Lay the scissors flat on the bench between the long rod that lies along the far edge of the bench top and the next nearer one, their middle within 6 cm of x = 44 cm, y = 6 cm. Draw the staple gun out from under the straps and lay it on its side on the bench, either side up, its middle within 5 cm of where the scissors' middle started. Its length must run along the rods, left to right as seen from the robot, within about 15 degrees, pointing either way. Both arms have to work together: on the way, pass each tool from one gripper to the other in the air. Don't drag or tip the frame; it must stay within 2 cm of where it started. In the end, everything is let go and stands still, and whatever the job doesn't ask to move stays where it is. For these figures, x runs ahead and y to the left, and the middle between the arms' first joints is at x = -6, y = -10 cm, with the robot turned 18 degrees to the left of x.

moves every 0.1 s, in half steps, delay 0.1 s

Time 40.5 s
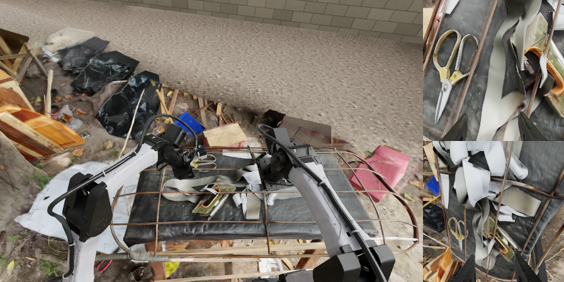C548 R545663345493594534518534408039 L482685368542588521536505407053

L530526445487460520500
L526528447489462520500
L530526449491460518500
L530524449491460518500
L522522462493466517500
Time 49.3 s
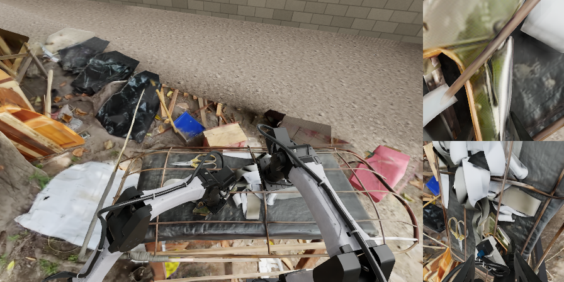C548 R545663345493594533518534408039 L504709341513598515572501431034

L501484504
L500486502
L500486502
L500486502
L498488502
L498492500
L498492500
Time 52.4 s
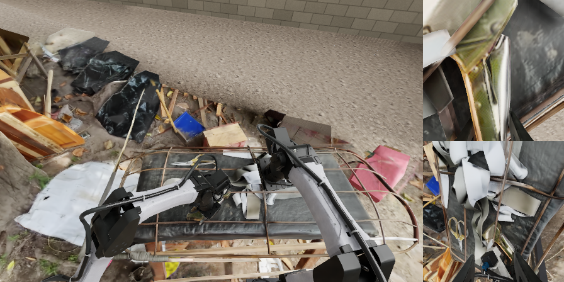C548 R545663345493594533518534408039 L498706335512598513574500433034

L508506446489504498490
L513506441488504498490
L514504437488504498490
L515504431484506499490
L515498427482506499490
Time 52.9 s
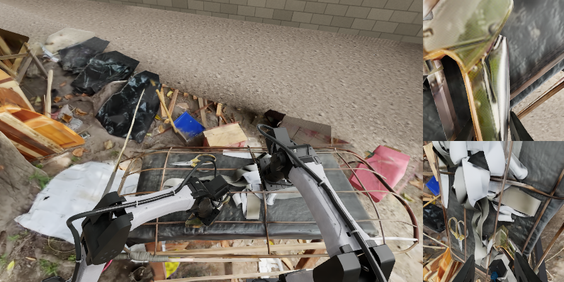C548 R545663345493594533518534408039 L498704327513599510575497434034

L515496427480506499490
R496500499505496503500 L512482435480506501490
R494500499509494507500 L507476442478504504490
R487502496520488511500 L505478457476502504490
R482502489525484516500 L514476471478502500490
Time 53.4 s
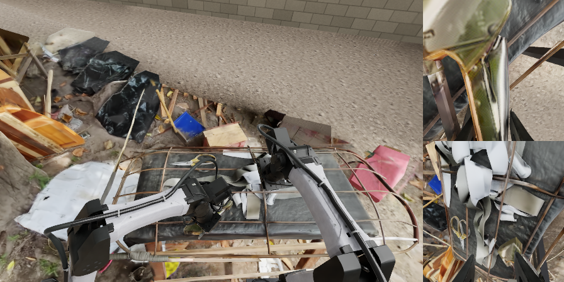C548 R545663346491593537517537409039 L498691317516598506574492433034

R477500483531476519500 L516474487476500490490
R473502484534472521500 L518472499473498482490
R471506482533470519496 L518484511469496473490
R467506481533468519500 L513496520464494467490
R467506481534466521500 L514508524462496464490
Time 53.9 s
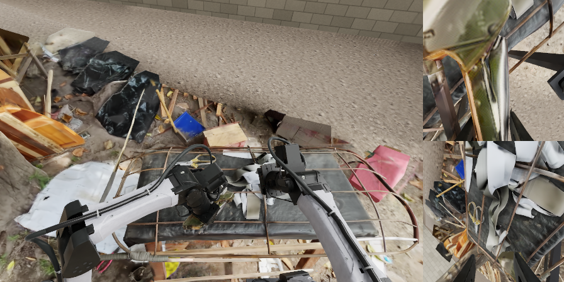C548 R541663346476579556520561423037 L499677319529596503574479436034

R465506481534466521500 L515516516457498462490
R463508482534466521500 L513526506453502461490
R460508480534466521500 L516528501451504459490
R462508478534466521495 L518524501451504457490
R462508476536466521495 L520516501452504453490
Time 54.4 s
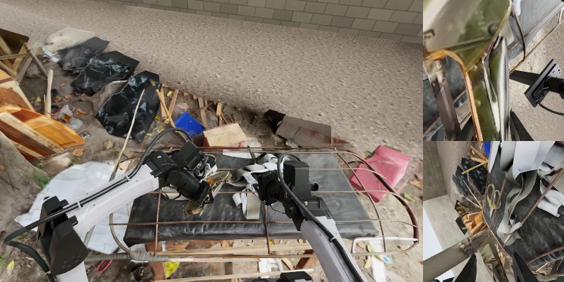C548 R537663345456557569519582446035 L498669330555584500571454447034

R462508476536464521500 L523510502452506451490
R461508474534464521500 L522506500451508449490
R461510474534466521500 L522504500449508447490
R461510472532466521500 L520502499449510447490
R463514472528466522495 L518500497449510445490
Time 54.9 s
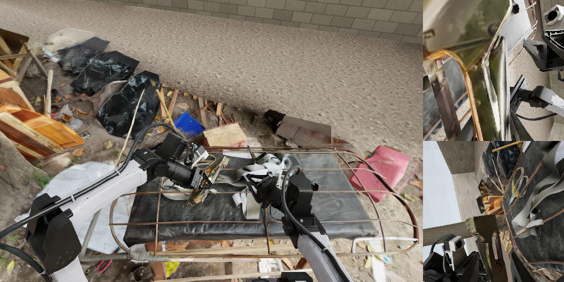C548 R531662345437527573514596477031 L499663339578563499557429458034

R463522474522468523495 L516498499449512445490
R460528478515472520500 L512496498449514445490
R457530487507476517500 L507498495447516448490
R453526499500482512500 L505506491446518454490
R450524504495486507500 L502516488447522462490
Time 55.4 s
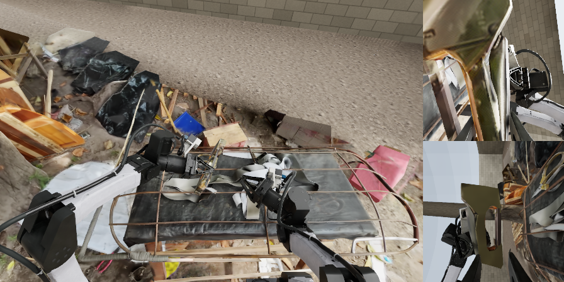C548 R525662345424501565503600501027 L501652349597526503526408469034

R456516505495490505500 L501530484449524472490
R467504509 L502546486454524481490
R474494514 L502564489456522491490
R479486518 L504580497461520496490
R479482518508502501500 L505588503465518499490
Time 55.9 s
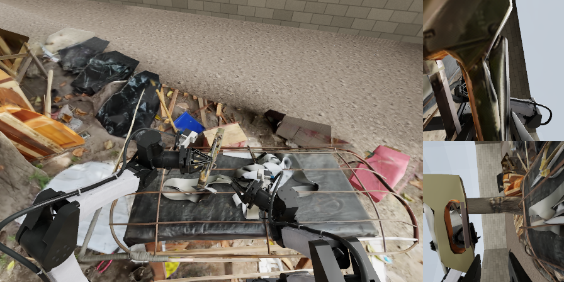C548 R519666346421504561501600496027 L500642348600504500504402478034

R481482517508502501500 L506596511468516501490
R481486517506500501500 L509604517468514505490
R481484517506500501500 L512614522468512505490
R484484513508500499500 L512620522471512509490
R489484508508500499500 L511622520474512512490
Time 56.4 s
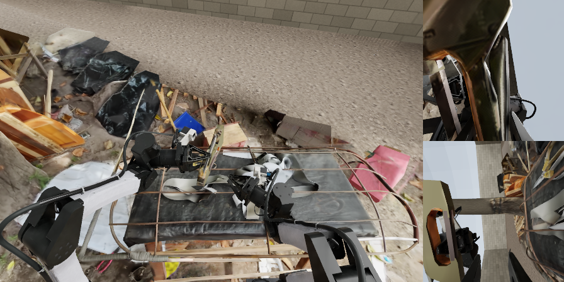C548 R516666349421503561501600496027 L500637348600494497494402483034

R493484505508500499500 L511622518476510516490
R492486503508500499500 L511620518482510515490
R492486503508500499500 L511618518484510515490
R492486503508500499500 L511618518484508515490
R492488503506500499500 L511610518484508513490
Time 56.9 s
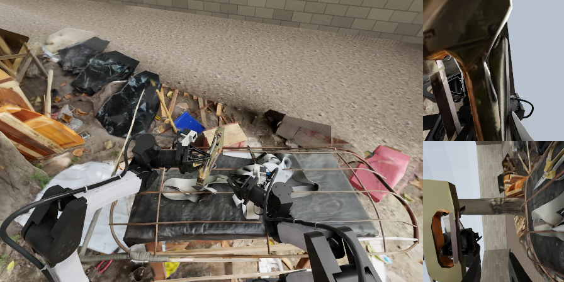C548 R515666349421503562501600497027 L500639348600495495494401488034

R496492501 L511594516487506510490
R498494500 L508568513491504508490
R500496500 L506542509495502505490
R500496498 L503520506
L502508502
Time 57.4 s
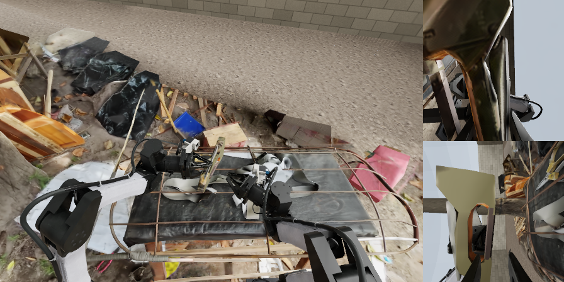C548 R515665350422502562501600498027 L501651350600499493499400494034

L502504502
L502504502
hold
hold
hold
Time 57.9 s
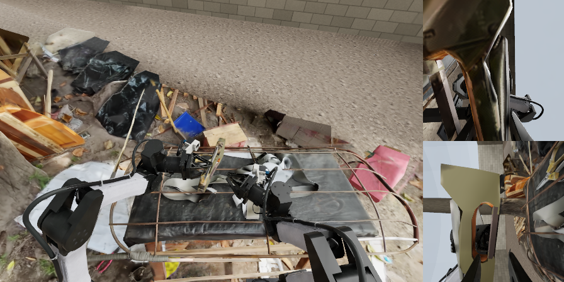C548 R515665350422502562502600498027 L501653350600500493499400494034

L500496500
L500496500
L500496500
L500496500
L500496500
R479502518493504505500 L500496500
R460504531487508508500 L500496500
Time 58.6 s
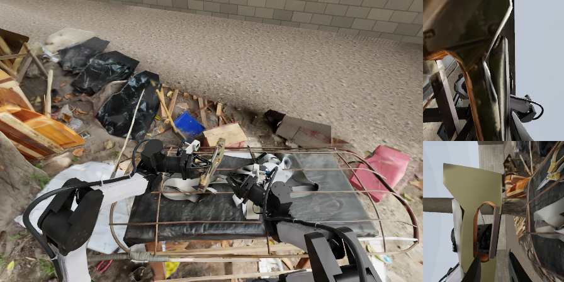C548 R514664349421502562501600499027 L501653350600500493500400494034

R465506534485510506500 L500496500
R476516540483512507500 L500496500
R482520541483512505500
R480524540483508505500 L500496500
R486520529486508502500
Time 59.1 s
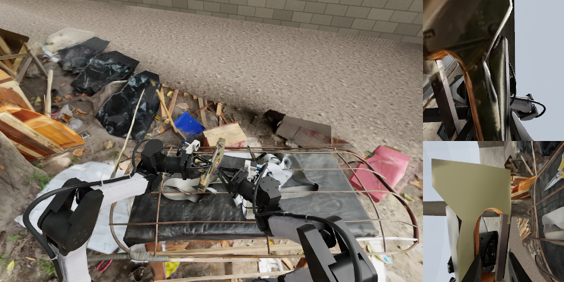C548 R507662354423501564498600497027 L501653350600500493500400494034

R488522524486506502500
R489522522488504502500 L500496500
R488522524488502502500 L502496498
R487522522490502500500 L505496495
R485522521490502500500 L505496495
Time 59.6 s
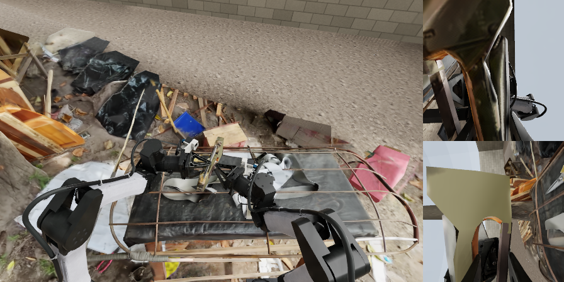C548 R504663358424501565497600495027 L500653352600500495500400494034

R483520521490500500500 L507496491
R484520517490500500500 L508496487
R485520510490498500500 L508498485500506500490
R487520508490498502500 L509498480500508500490
R487520506492498501500 L509498480500508500490
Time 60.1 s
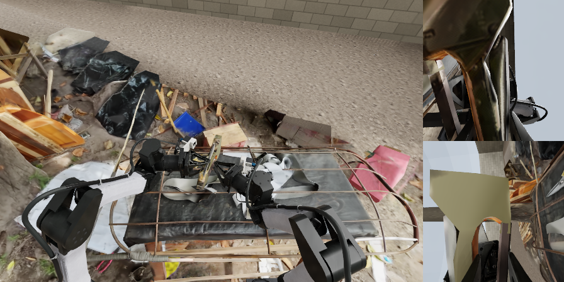C548 R503663360425501566497600495027 L499653353600500498500400494034

R487522506490498500500 L509498480500508500490
R487522506490498500500 L507498481500508500490
R486520504492498499500 L507498481500510500490
R488520502492498499500 L507498481500510500490
R488518500492496499500 L509498478500510500490
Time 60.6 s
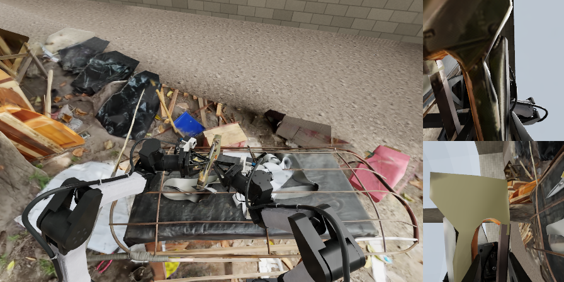C548 R503663361426502567497600494027 L499653354600500499500400494034

R490516500492496501500 L509498478500510500490
R490516500494496501500 L509498478500510500490
R490516500494496499500 L509498478500510500490
R491516497494496499500 L509498478500510500490
R491516497494496499500 L509498478500510500490
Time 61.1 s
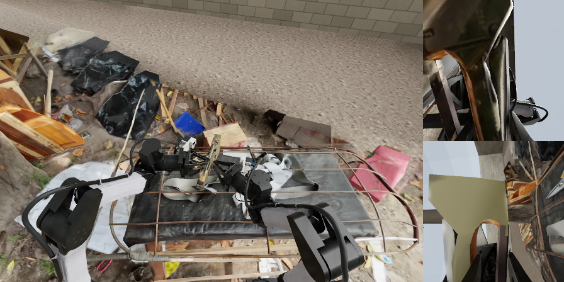C548 R503663362426502568496600494026 L499653354600500499500400494034

R491516497494496499500 L509498478500510500490
R491516497494496499500 L509498478500510500490
R491516497494496499500 L509498478500510500490
R491516497494496499500 L509498478500510500490
R491516497494496499500 L509498478500510500490
R491516497494496499473 L509498478500510500490
R491516497494496499473 L509498478500510500490
R491504495498496500492 L509500478498510500490
R493502495 L507500483498508500468
R493502497 L507500483498508500468
